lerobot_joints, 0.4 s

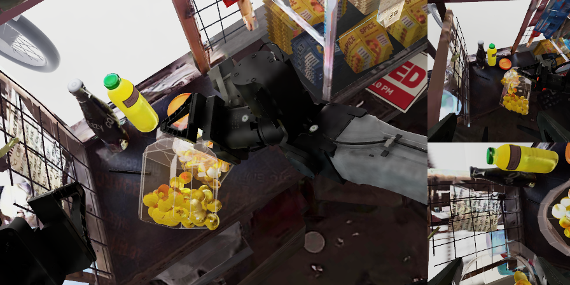R joints 33 85 54 5 -30 70, 320 76 213, 38 85 -37, -6 -38 -92, 81. L joints -17 59 111 -91 -8 -14, 175 199 425, 78 -10 -62, -4 -99 11, 92. Camera 16 -8 744, 46 7 -88, -24 -95 -21
{"right_j1.pos": 32.8, "right_j2.pos": 84.7, "right_j3.pos": 53.9, "right_j4.pos": 5.1, "right_j5.pos": -30.4, "right_j6.pos": 70.5, "right_grip.pos": 88, "left_j1.pos": -17.2, "left_j2.pos": 59.3, "left_j3.pos": 111.2, "left_j4.pos": -90.6, "left_j5.pos": -7.9, "left_j6.pos": -14.3, "left_grip.pos": 100}

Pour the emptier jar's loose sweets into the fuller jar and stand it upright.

{"right_j1.pos": 27.6, "right_j2.pos": 89.7, "right_j3.pos": 58.0, "right_j4.pos": 1.6, "right_j5.pos": -41.3, "right_j6.pos": 77.8, "right_grip.pos": 43, "left_j1.pos": -17.2, "left_j2.pos": 59.3, "left_j3.pos": 111.2, "left_j4.pos": -90.6, "left_j5.pos": -7.9, "left_j6.pos": -14.3, "left_grip.pos": 100}
